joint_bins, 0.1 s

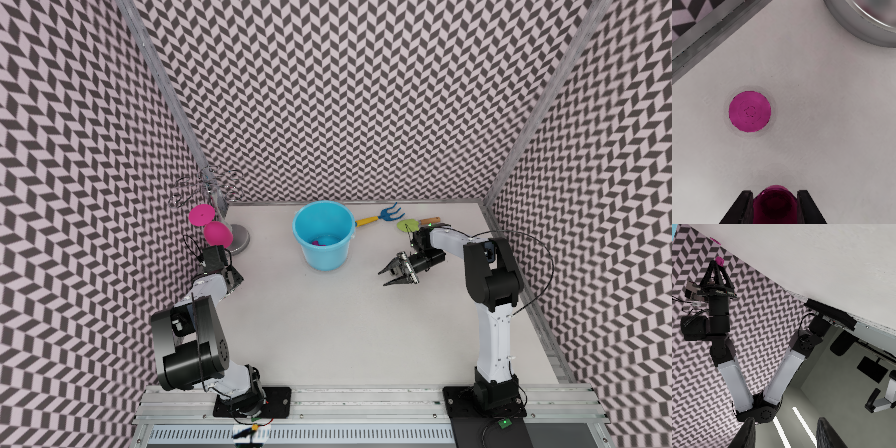R joints 13 127 88 -78 -75 32, 309 -67 127, -33 91 -23, -77 -40 -49, 36. L joints 20 88 46 -17 -9 -25, 326 449 65, 41 31 -86, 71 -70 9, 25. Camera -102 65 887, 64 2 -77, 0 -100 -2

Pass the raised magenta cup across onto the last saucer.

128 128 128 128 128 128 101 130 129 129 128 128 131 51
